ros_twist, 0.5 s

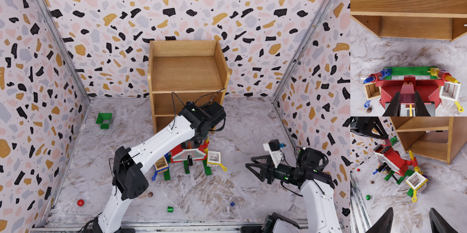R 220 -244 189, 55 73 -40, 65 -68 -34, 49. L 334 -6 220, 49 10 -86, 12 -99 -5, 17. Camera -127 69 883, 64 -3 -77, -2 -100 2

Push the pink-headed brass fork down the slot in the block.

right_twist: {linear: {x: 0.000, y: 0.000, z: 0.000}, angular: {x: 0.00, y: 0.00, z: 0.00}}
right_gripper: {position: 0.050}
left_twist: {linear: {x: -0.002, y: 0.005, z: -0.004}, angular: {x: 0.00, y: 0.01, z: 0.00}}
left_gripper: {position: 0.001}
